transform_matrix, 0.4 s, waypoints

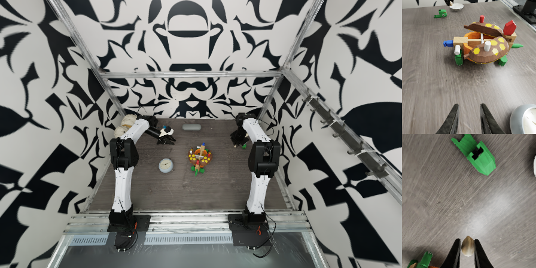R 419 -304 93, 0 1 -100, -77 -64 0, 16. L 429 118 120, -20 -83 -52, -97 22 1, 24. Camera -54 -57 801, 63 -1 -78, -1 -100 1
right matrix: 0.642 -0.767 0.001 0.419 -0.767 -0.642 0.006 -0.304 -0.004 -0.004 -1.000 0.093; gripper: 0.016
left matrix: -0.106 -0.975 -0.196 0.429 -0.506 0.222 -0.834 0.118 0.856 0.011 -0.517 0.120; gripper: 0.024

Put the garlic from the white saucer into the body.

right matrix: 0.693 -0.721 -0.003 0.396 -0.721 -0.693 0.006 -0.151 -0.007 -0.002 -1.000 0.136; gripper: 0.000
left matrix: -0.106 -0.975 -0.196 0.429 -0.506 0.222 -0.833 0.118 0.856 0.011 -0.517 0.120
